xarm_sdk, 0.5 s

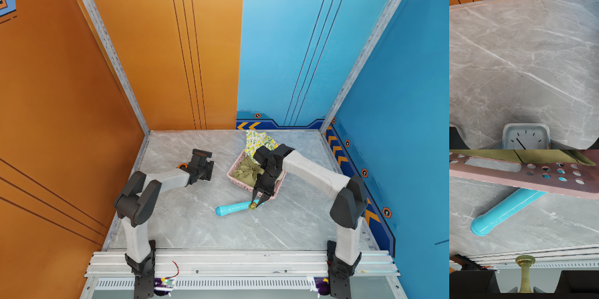R 205 -55 160, -31 35 -88, -44 -88 -20, 18. L 428 180 28, 70 -17 -70, -26 -97 -2, 54. Camera -107 62 879, 64 1 -77, 0 -100 -1
right.set_servo_cartesian([205.2, -54.7, 160.2, -167.5, 25.2, -21.1])
right.set_gripper_position(211)
left.set_servo_cartesian([428.1, 180.3, 28.3, -178.5, -45.8, -15.8])
left.set_gripper_position(618)

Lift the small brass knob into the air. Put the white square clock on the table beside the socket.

right.set_servo_cartesian([184.8, 4.4, 169.7, -166.8, 29.0, -22.7])
right.set_gripper_position(0)
left.set_servo_cartesian([435.4, 180.2, 23.4, -179.3, -48.2, -15.3])
left.set_gripper_position(142)
